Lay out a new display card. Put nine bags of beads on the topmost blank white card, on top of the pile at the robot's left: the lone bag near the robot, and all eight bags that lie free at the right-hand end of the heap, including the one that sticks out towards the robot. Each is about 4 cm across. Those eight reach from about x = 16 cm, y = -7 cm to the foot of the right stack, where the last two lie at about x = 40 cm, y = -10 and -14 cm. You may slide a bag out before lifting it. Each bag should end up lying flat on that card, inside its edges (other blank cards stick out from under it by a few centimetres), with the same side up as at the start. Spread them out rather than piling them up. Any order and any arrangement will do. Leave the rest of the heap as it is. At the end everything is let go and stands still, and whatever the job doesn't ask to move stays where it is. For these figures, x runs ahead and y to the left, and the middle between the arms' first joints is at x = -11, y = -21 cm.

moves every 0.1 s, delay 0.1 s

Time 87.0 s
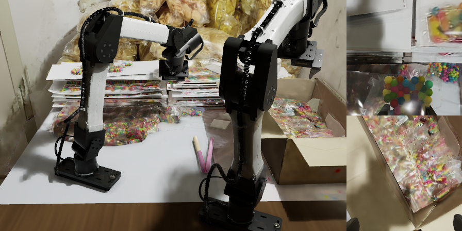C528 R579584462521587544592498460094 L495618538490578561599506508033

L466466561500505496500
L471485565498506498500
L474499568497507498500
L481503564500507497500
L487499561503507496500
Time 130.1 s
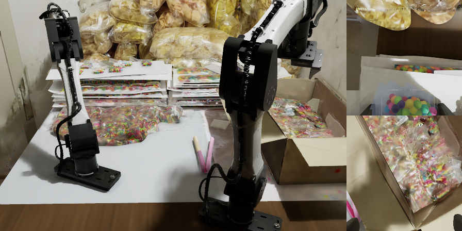C528 R579584462521587544592498460094 L392619578494586551599500511060

hold
hold
L499500499500500500494
L500500499500500500494
L500500499500500500488
L500501499500500500488
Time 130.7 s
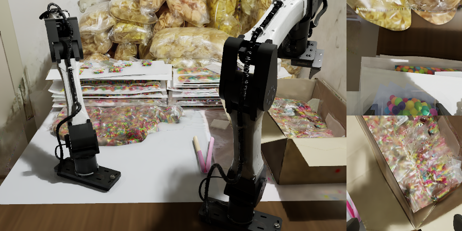C528 R579584462521587544592498460094 L392619578494586551599500511053

L501489497502499500488
L503477494504499500488
L507463495507503501488
L511449495510507502488
L526444494511517503494
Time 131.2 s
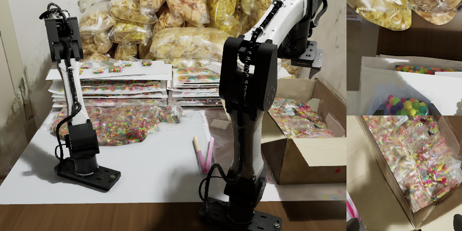C528 R579584462521587544592498460094 L392619578494586551599500512040

L541441493512526503494
L563457488509537500494
L578476484505544498504
L587493478501548496500
L591505472498550495500
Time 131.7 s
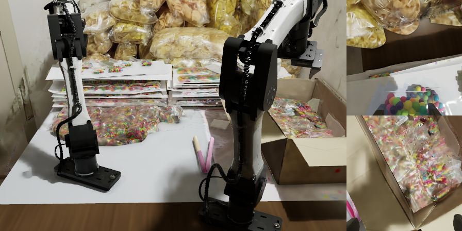C528 R579584462521587544592498460094 L407608578509581557598503481040

L590502469498550495500
L589494467499550494500
L587488470500549493500
L584485474501548493500
L577489488504543494500
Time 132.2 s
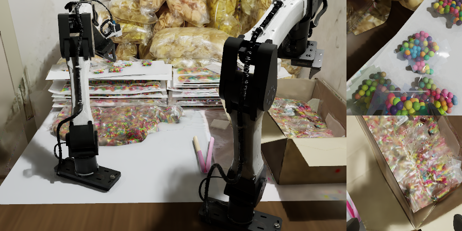C528 R579584462521587544592498460094 L439610572539582541571501430040

L571499494504539494500
L554511491500530495500
L539517486497523496500
L522518482494516496500
L513514485495512496500
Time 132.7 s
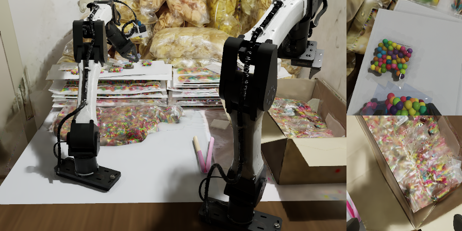C528 R579584462521587544592498460094 L461612574553580528539506408040

L509510488495509495500
L509508489495507495500
L509505489495506495500
L509502488496505495500
L509499488496505494500
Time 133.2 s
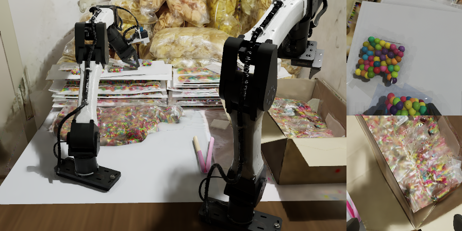C528 R579584462521587544592498460094 L461617573553582523534505406040

L509498488496504494500
L509498488496504494500
L508498488496504494500
L509498488496504494500
L507499489496503495500
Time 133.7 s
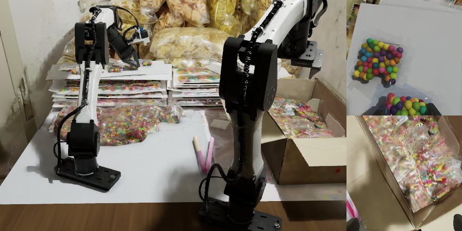C528 R579584462521587544592498460094 L462616573555581522532504405040

L505500491496502497500
L503501494497501498500
L502501496
L501501499
hold
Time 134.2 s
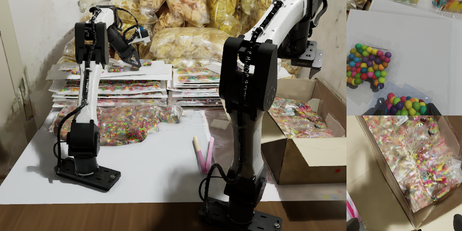C528 R579584462521587544592498460094 L464616571558579519530500405040

hold
hold
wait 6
L499505501500500501521
L499508501500500501521
L499508501500500501514
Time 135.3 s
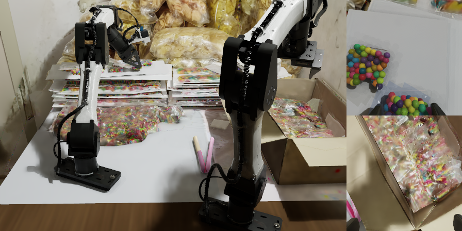C528 R579584462521587544592498460094 L464616570558579518530499405053

L499504502
L501478502506500498500
L504457501509499495500
L508442502514498491500
L511432502519497489500
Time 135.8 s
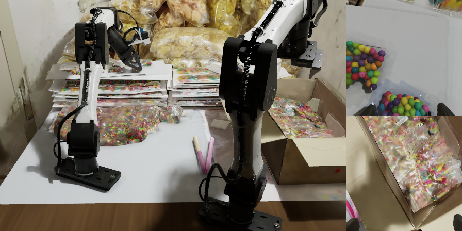C528 R579584462521587544592498460094 L464616570559579517530498405060

L522434481518497486500
L532437463518498483500
L544447451518499481494
L550454453521500479494
L552469457521500477488
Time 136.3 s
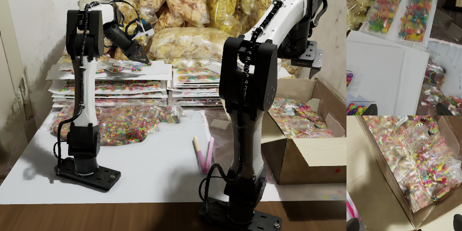C528 R579584462521587544592498460094 L474605553570568523531500405057

L552480461520500476488
L552486465520499475488
L552485468521498474488
L554486471522498472488
L556487472522499471488
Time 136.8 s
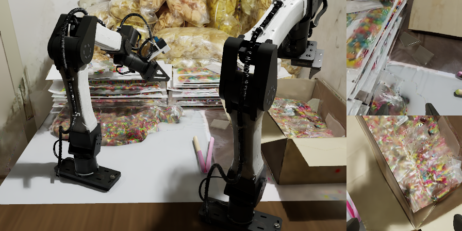C528 R579584462521587544592498460094 L495614528584550524528499404035

L557492479520498472488
L558496484518497473488
L559516493511496479488
L559536497504495485489
L552522507505494488492
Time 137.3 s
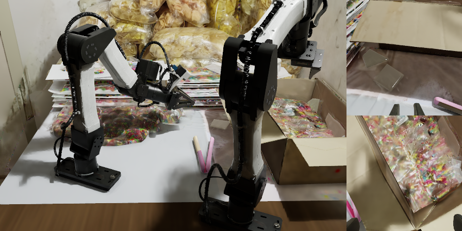C528 R579584462521587544592498460094 L519633510593533516519495402012

L546496517509494488494
L535466526514493486495
L529455529515493486500
L516462523512493488500
L509472519509494491500
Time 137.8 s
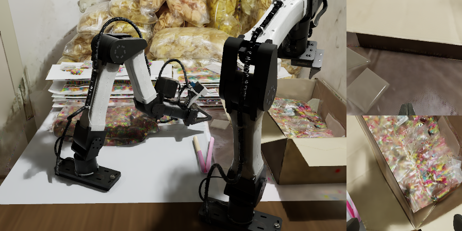C528 R579584462521587544592498460094 L533642509594531514517494402000

L506476517508494492500
L505476517508494493504
L505474517508494492500
L505474517508494492500
L505476515507495493500
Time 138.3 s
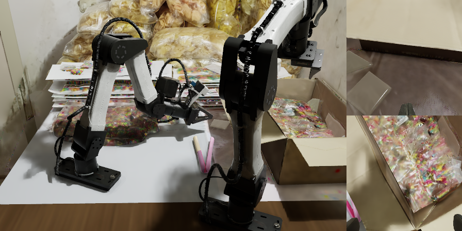C528 R579584462521587544592498460094 L533642509594530515518494402000

L504481511506497494500
L502487507504498496500
L500492503502499498500
L499496502
L499497501
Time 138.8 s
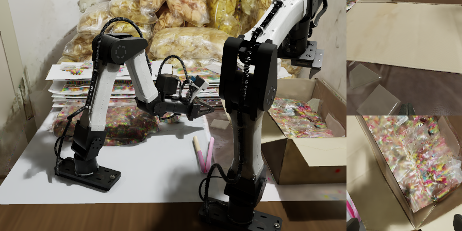C528 R579584462521587544592498460094 L535637513595523520521499402000

L500498500
L500498499
L500498499
L500498500
L500498500
L500498500
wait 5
L500502499
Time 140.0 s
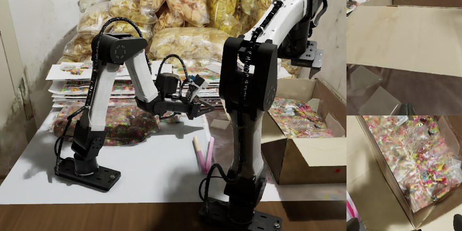C528 R579584462521587544592498460094 L535636513595522521521499402000

hold
hold
hold
hold
L504503502499499501500
L508505504498498502500
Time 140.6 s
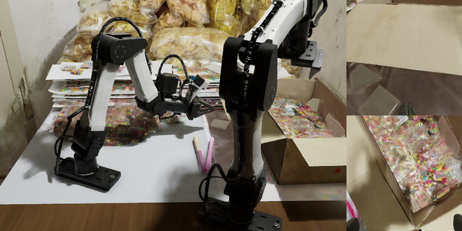C528 R579584462521587544592498460094 L535636513595523521521499402000

L514504504498499502500
L518506501497500503500
L515502498497501503500
L510499497496501504500
L504495498497500503500
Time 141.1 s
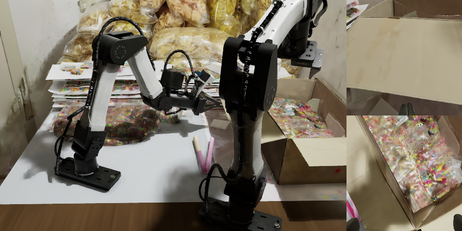C528 R579584462521587544592498460094 L540633515595523521522499402000

L504484498
L503481497500501499500
L504481498501501498500
L505483499502501497500
L506483499503501496500
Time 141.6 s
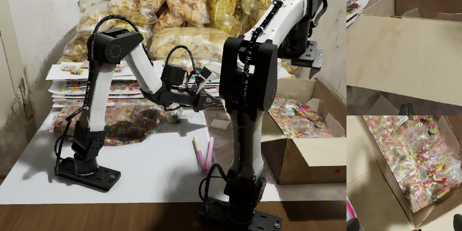C528 R579584462521587544592498460094 L539631515594527522523497403000

L506484499503501496500
L506484499503501496500
L506485499503501496500
L506485499503501496500
L507486499503501496500
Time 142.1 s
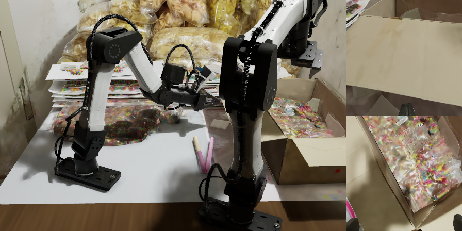C528 R579584462521587544592498460094 L539630515594527522523497403000

L507486499503501496500
L506486499503501496500
L505487499503502496500
L504491499503501497500
L502495499502501498500
L501499498
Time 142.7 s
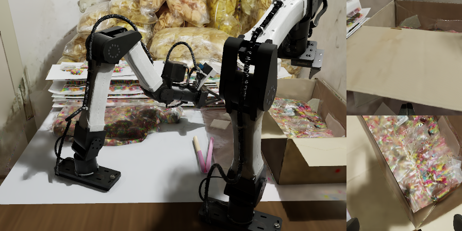C528 R579584462521587544592498460094 L541626515595524522523499403000

L499502499
L499504499
L499504499
L499504499
L499504499
L499504499
L499504499
L499504499
L499504499
L493506495499502501500
L488508492499504502500
L470517488496503507540
